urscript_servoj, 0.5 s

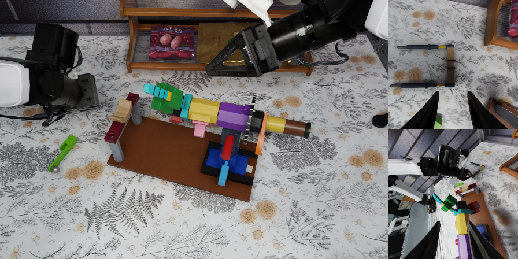R joints 19 100 93 -54 -56 -17, 334 -45 258, -1 87 -49, 77 -31 -56, 49. L joints -11 103 64 -17 -9 -20, 442 244 66, 58 5 -81, 17 -98 6, 53. Camera -30 4 590, 59 -2 -81, -2 -100 1
servoj([0.3274, 1.7460, 1.6279, -0.9491, -0.9814, -0.2916]) # right
rq_move(122) # right
servoj([-0.1993, 1.8054, 1.1224, -0.2912, -0.1630, -0.3452]) # left
rq_move(112) # left

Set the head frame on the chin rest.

servoj([-0.1736, 1.9168, 1.1508, -0.1900, -0.1538, -0.3220]) # left
rq_move(111) # left
